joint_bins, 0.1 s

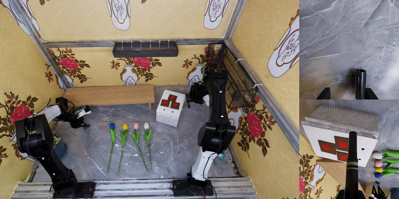R joints -11 108 121 -90 -24 96, 381 -310 265, 29 35 -89, -94 30 -19, 15. L joints 16 111 75 -44 22 70, 387 352 44, 25 -31 -92, -82 -57 -3, 44. Camera -132 -97 878, 64 0 -76, -2 -100 -2

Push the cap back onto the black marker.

128 128 128 128 128 128 0 128 130 124 133 129 127 120
